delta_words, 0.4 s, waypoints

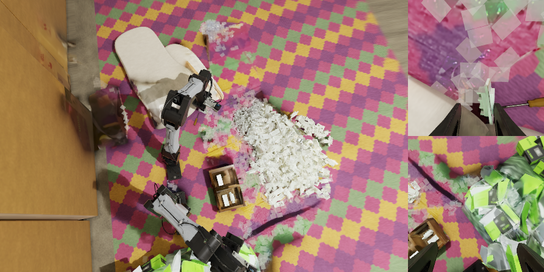R 105 979 -129, 43 88 -21, -46 1 -89, 92. L 4 1255 598, 18 98 -10, -52 1 -85, 40. Camera 1292, 0 95 32, 100 0 0

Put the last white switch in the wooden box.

R right 0 tipaway 0 L right 1 up 2 near 14 tipnear 1 close 1
